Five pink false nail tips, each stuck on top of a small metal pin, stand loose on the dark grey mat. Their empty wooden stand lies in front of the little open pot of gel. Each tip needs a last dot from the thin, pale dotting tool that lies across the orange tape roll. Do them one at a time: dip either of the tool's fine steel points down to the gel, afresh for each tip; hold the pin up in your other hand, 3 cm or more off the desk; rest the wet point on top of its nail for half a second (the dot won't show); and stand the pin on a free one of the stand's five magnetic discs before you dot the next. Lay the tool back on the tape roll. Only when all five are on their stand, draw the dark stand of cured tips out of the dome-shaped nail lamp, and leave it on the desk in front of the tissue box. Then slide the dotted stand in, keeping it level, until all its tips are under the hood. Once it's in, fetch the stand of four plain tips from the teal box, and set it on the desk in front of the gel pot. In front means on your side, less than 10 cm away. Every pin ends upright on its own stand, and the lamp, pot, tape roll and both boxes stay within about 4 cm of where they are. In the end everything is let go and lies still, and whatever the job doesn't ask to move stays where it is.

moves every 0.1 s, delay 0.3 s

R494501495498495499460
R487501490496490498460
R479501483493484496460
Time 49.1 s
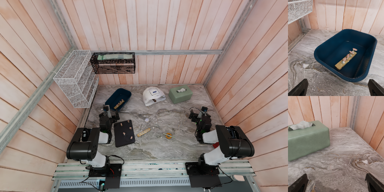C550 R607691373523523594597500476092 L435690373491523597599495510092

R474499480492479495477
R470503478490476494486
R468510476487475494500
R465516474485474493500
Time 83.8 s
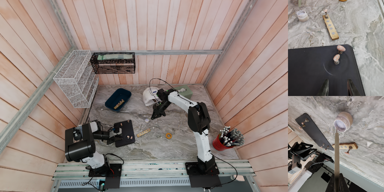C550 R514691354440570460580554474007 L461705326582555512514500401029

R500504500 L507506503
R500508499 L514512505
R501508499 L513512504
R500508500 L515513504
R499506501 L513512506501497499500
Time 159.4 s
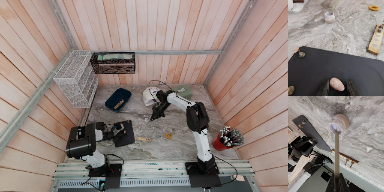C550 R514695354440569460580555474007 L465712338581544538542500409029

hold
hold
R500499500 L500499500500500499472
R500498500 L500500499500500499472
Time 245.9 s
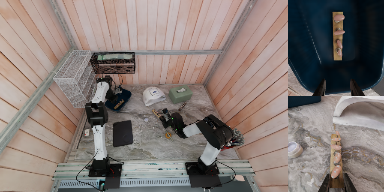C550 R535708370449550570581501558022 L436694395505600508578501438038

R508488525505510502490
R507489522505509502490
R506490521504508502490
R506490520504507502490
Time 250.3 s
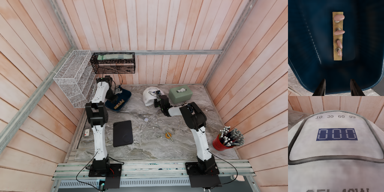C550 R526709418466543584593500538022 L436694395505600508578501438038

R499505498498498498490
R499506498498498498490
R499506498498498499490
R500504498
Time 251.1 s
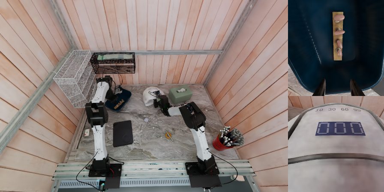C550 R526711417465545582592500539022 L436694395505600508578501438038

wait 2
R500500500500500500515 L501509500
R500500500500500500515 L501518501
R501499499500500500513 L501532500
R501499498 L501538505
R501499498 L501526508504499500500
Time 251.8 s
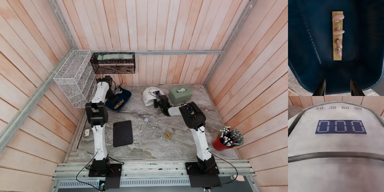C550 R526711417465545582592500539029 L436695395505600506578500438038

R504497491 L501520511505499500500
R507495485 L501519512505499500500
R512492472 L501522508504499500500
R516485463 L502524505
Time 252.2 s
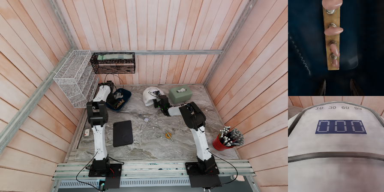C550 R526711417465546582592500539035 L436707393505600504578498438038

R518483457 L502518504
R518480457 L502510506
R513475467504500502500 L502506505
R511472471505500502500 L502506503
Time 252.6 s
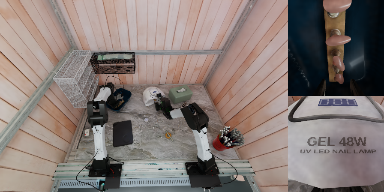C550 R530713409466548581592500539035 L436712394505600505578499438038

R509473475506500503500 L502506502
R509477475505500502500 L502506501
R507480478504500502500 L502506500
R504482483504500502500 L501506499
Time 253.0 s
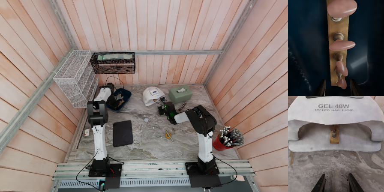C550 R536710396466549580592500539035 L436712395505600508579501438038

R503482486504500502500 L500506498
R502484487504500502500 L500504499
R501485487503500502500 L500502499
R501485487503500502500
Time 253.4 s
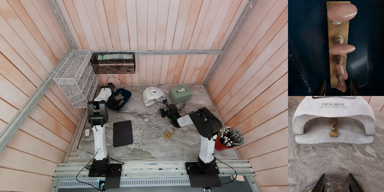C550 R539709391466549580592500539035 L437713396505600508579501438038

R501484488503500502500
R501485487503500502500
R501486489503500501500
R499487492503500501500
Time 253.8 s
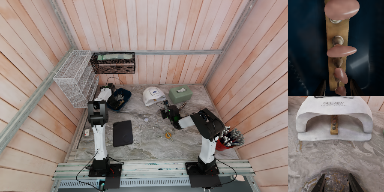C550 R540708388466549580592500540035 L437714395505600507579500439038

R499488494503500501500
R499488495503501502500
R499489495503501502500
R499489496503501501500
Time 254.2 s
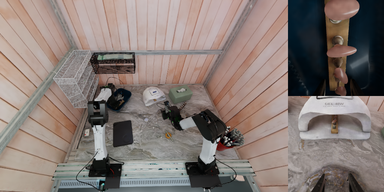C550 R541707387465548580592500540035 L437714395505600507579500439038

R499489497503501501500
R500492500
R501497500
R501502499
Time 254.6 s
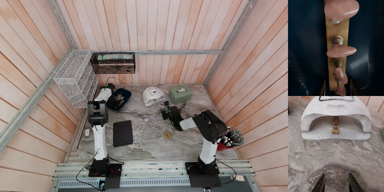C550 R540705386465547581592499540035 L437714395505600507579500439038

R501503499
R500502499
hold
hold
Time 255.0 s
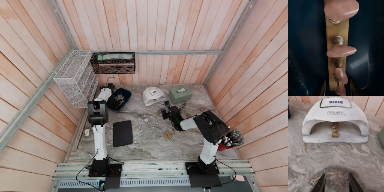C550 R540704386465545582592499539035 L437714395505600507579500439038

L500499501500500500462
L500499501500500500462
L500499501500500500480
L500499502501500500480
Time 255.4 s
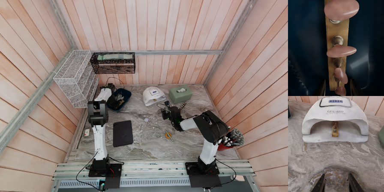C550 R540704386466545582592499539035 L437714395505600507579500439029

L500499502501500500480
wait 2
L500498500
L500497500
L500492500
L500487500
L500471500
L500458499
L500445497
L501439493
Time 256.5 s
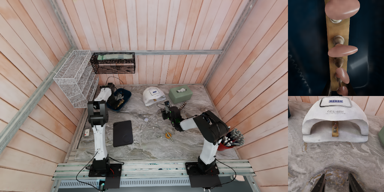C550 R540704386465545582592499539035 L437712396505600508579501439021

L512452480497505500490
L522467469495510500490
L528481463493512500490
L533483463496515500490
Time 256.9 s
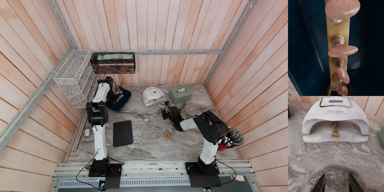C550 R540704386465545582592499539035 L437693399505599513579504439021

L533484466500517500490
L534486467502518500490
L524487481504513500490
L524489484505513499490
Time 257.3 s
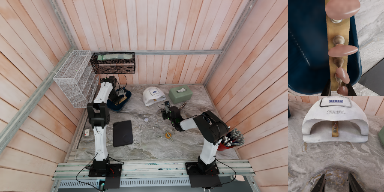C550 R540704386465545582592499539035 L447692387506600502570497429021

L526492482505514499490
L531494474504517499490
L524491482505513499490
L527492484506514499490
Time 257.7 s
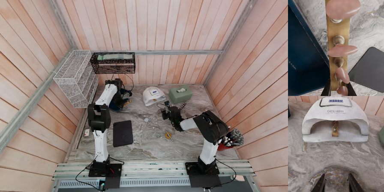C550 R540704385466546582592499539035 L455691381506600502561497421021

L527497483505514499490
L530501475504516499490
L522498482504512499490
L524499482505513499490
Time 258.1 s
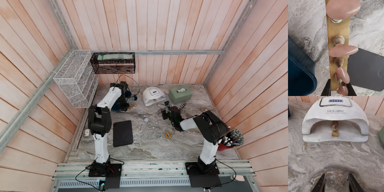C550 R540704385466546582592499539035 L465692373507600501548498412021

L526501483505513498490
L529506477504515499490
L523503483504512499490
L524504483504513498490
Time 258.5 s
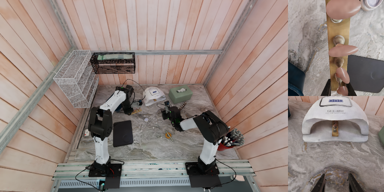C550 R540704385466546582592499539035 L473694366507600500536498407021

L524504483505513498490
L528507477504515498490
L523503483504512498490
L523506484504512498490
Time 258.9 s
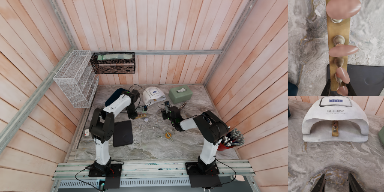C550 R540704385466546582592499539035 L481698360507600498525497403021

L522509485504511498490
L522512483504511498490
L517506487503509498490
L511508494504506498490
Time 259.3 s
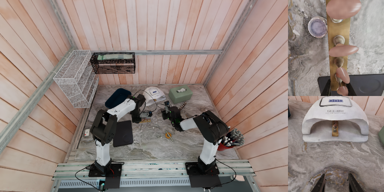C550 R540704385466546582592499539035 L489702353507600498512497401021

L505511499504504498490
L502515498503503499490
L502514498502503499490
L501513500502502499490
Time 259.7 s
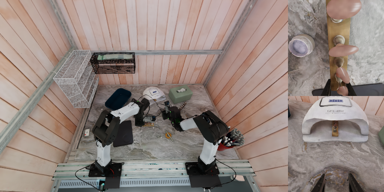C550 R540704385466546582592499539035 L494706349508600498504498400021

L501514499
L500515498
L499516497
L499516497
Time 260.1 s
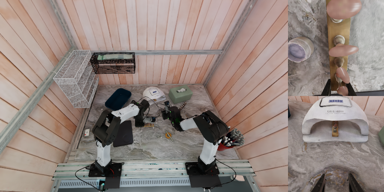C550 R540704386466546582592499539035 L495709350509600500504500400021

L499515496
L499512497
L499509496
L498508496
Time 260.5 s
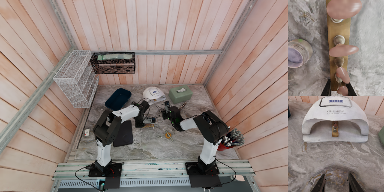C550 R540704386466546582592499539035 L495712350509600501504500400021

L498507495
L497507495
L497507495
L498506496
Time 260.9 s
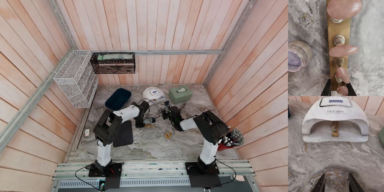C550 R540704386466546582592499539035 L495712350510600501504501400021

L499503498
hold
hold
hold
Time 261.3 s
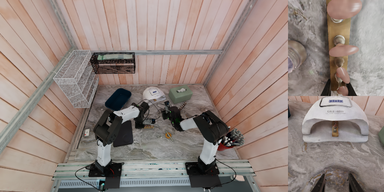C550 R540704386466546582592499539035 L495714349509600500503500400021

hold
L500500500500500500530
L499500500500500500530
L499500500500500500525
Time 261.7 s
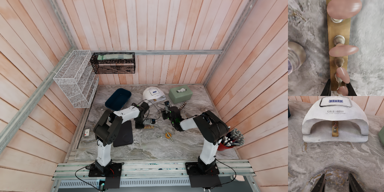C550 R540704386466546582592499539035 L495714349509600500502500400021

hold
hold
hold
L500499500
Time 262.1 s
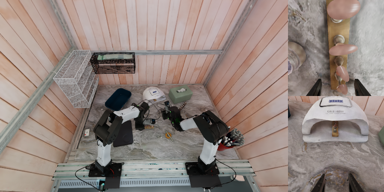C550 R540704386466546582592499539035 L495714349509600500502500400050

L500497500
L500494500
L500491500
L500480500
L500468501
L492451502
L484438503
L479441500
L475451499
L482470497
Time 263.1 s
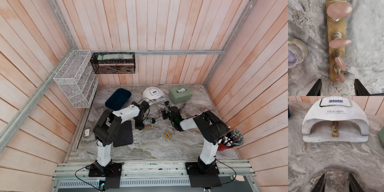C550 R540704386466546582592499539035 L494709349508600499501499400050

L490482496
L496486498
L499486501
L499486502
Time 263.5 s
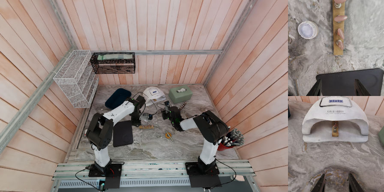C550 R540704386466546582592499539035 L488698349508600500502500400050

L500486503
L500487503
L500490502
L500495501
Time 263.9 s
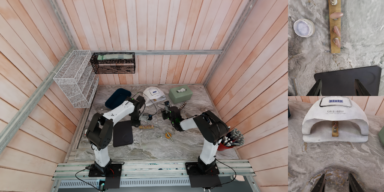C550 R540704386466546582592499539035 L488697348508600499501499400050

hold
hold
hold
hold
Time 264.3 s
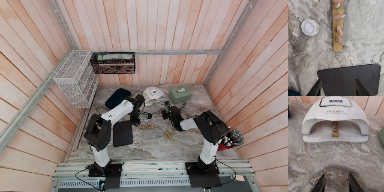C550 R540704386466546582592499539035 L488694349509600501501501400050

hold
hold
hold
hold
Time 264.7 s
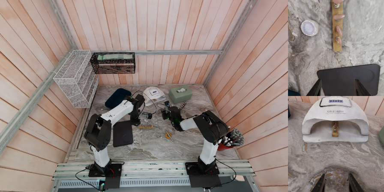C550 R540704386466546582592499539035 L488694349509600501501500400050

hold
hold
hold
hold
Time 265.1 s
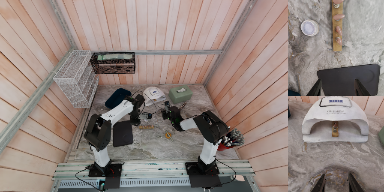C550 R540704386466546582592499539035 L488694349509600501501500400050

hold
hold
hold
hold
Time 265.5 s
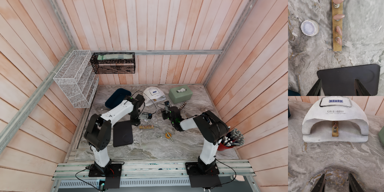C550 R540704386465546582592499539035 L488694349509600501501500400050

done
